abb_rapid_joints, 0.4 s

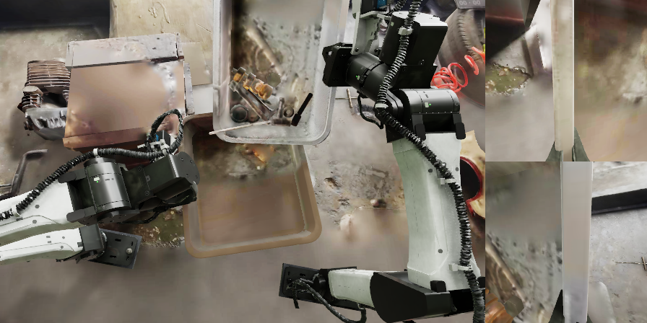R joints 15 91 101 -45 -12 6, 425 -142 589, 72 41 -56, 36 -91 -20, 7. L joints -58 63 56 -56 -6 -79, 152 77 414, 33 -34 -88, 30 -85 44, 6. Camera 21 0 1057, 31 -4 -95, 18 -98 10
T_ROB_R: MoveAbsJ [14.6,90.8,100.9,-45.4,-12.2,5.5], vmax, fine, tool0;
T_ROB_R: g_MoveTo 6.5;
T_ROB_L: MoveAbsJ [-58.5,62.6,56.3,-55.9,-6.1,-79.1], vmax, fine, tool0;
T_ROB_L: g_MoveTo 5.9;

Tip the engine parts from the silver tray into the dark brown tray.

T_ROB_R: MoveAbsJ [15.4,87.2,94.6,-35.7,-20.0,6.9], vmax, fine, tool0;
T_ROB_R: g_MoveTo 0.0;
T_ROB_L: MoveAbsJ [-58.4,62.8,56.4,-55.5,-8.4,-79.1], vmax, fine, tool0;
T_ROB_L: g_MoveTo 0.0;
